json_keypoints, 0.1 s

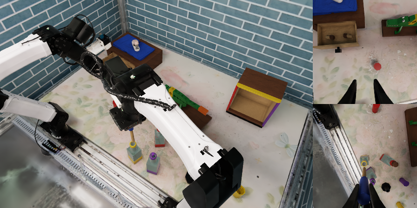R 92 -20 263, 10 27 -96, 94 -35 -1, 17. L 253 267 214, 51 -9 -86, -19 -98 0, 30. Camera -164 -296 817, 51 35 -78, 57 -82 0
{"right": {"points": [80.3, -53.1, 377.7, 74.6, -13.5, 263.0, 109.5, -26.7, 262.8]}, "left": {"points": [192.1, 278.1, 316.2, 248.6, 242.5, 213.5, 257.9, 291.4, 213.6]}}

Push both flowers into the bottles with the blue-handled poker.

{"right": {"points": [78.9, -93.4, 402.7, 83.1, -58.1, 287.6, 103.7, -67.9, 287.5]}, "left": {"points": [192.0, 278.3, 316.0, 248.5, 242.2, 213.4, 258.0, 291.7, 213.5]}}
